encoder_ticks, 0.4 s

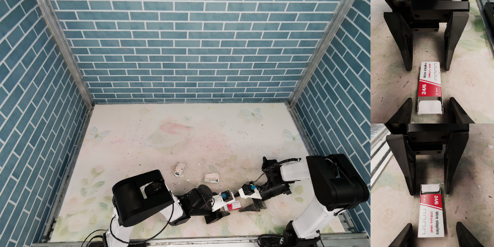R joints 3 98 30 -34 -56 -103, 164 -156 14, -16 82 -55, 98 19 0, 56. L joints -64 111 33 45 12 8, 147 -95 13, 16 -83 -53, -98 -18 0, 49. Camera -142 87 880, 64 -3 -77, -3 -100 2
2085,3158,2391,1667,1415,873,56,1314,3311,2423,2560,2186,2137,49

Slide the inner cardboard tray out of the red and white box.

2086,3165,2384,1677,1402,868,56,1320,3308,2421,2558,2195,2132,50
